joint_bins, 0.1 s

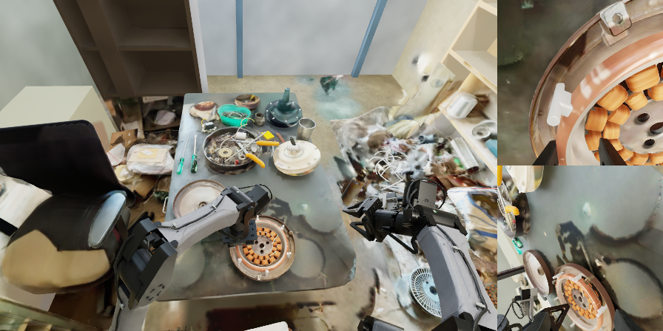R joints -21 72 60 -53 -37 37, 299 -310 187, 53 46 -72, -55 -46 -70, 51. L joints -46 120 98 -66 2 -50, 283 16 61, 0 -2 -100, 7 -100 2, 33. Camera -43 16 825, 65 -4 -76, -4 -100 2

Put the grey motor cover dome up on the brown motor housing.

128 128 128 128 128 128 142 128 127 135 121 129 128 130
